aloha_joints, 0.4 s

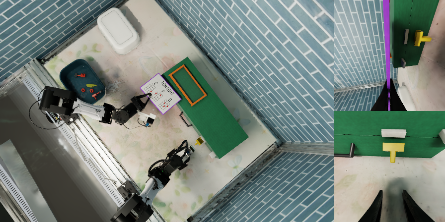R joints 6 90 23 26 6 4, 355 -282 26, 76 -2 -65, -1 -100 2, 39. L joints -51 111 47 51 -52 82, 381 39 134, 99 2 -14, -14 4 -99, 4. Camera 307 -181 1269, 8 10 -99, 77 -64 0
[-0.894, 1.940, 0.816, 0.890, -0.905, 1.430, 0.04, 0.112, 1.573, 0.409, 0.462, 0.107, 0.065, 0.41]

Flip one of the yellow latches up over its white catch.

[-0.913, 1.994, 0.862, 0.955, -0.823, 1.448, 0.00, 0.127, 1.582, 0.401, 0.619, 0.163, 0.105, 0.40]
